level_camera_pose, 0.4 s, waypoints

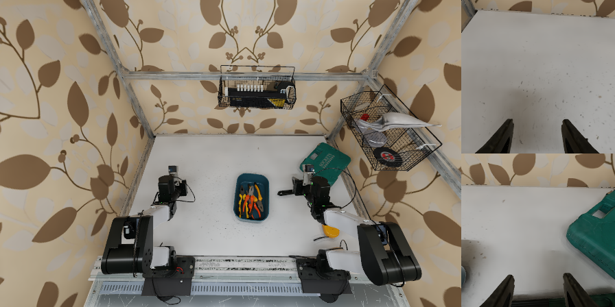R 325 787 475, -8 46 89, 100 3 8, 53. L -256 811 475, 0 55 83, 100 -4 3, 53. Camera 896, 0 78 63, 100 1 0
R581697369492546589600503508053 L436703369500555583600496503053

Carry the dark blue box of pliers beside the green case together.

R559693355494574567599514494052 L474692357514566574599487493052
